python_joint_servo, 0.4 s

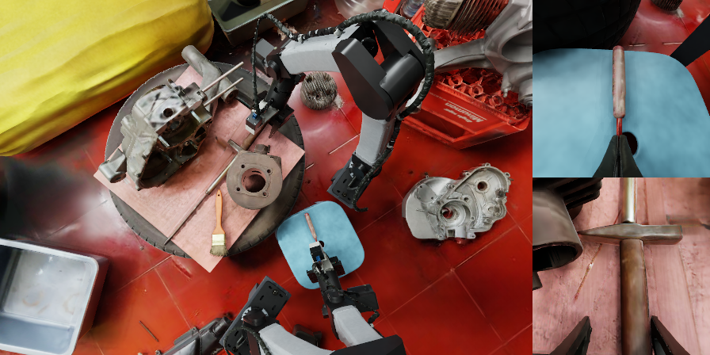R joints -7 110 59 -47 -39 -99, 294 -181 237, -3 63 -77, 100 -1 -5, 55. L joints -131 121 29 7 -48 -100, -50 -1 140, 53 -53 -66, -55 -81 21, 4. Camera 150 0 971, 7 -10 -99, -80 -60 0
right.servo_j([-0.130, 1.928, 1.037, -0.826, -0.677, -1.723])
right.gripper.move(0.055)
left.servo_j([-2.283, 2.110, 0.506, 0.118, -0.844, -1.743])
left.gripper.move(0.004)

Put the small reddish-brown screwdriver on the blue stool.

right.servo_j([-0.107, 1.943, 1.024, -0.732, -0.685, -1.679])
right.gripper.move(0.039)
left.servo_j([-2.277, 2.166, 0.510, 0.165, -0.842, -1.738])
left.gripper.move(0.000)
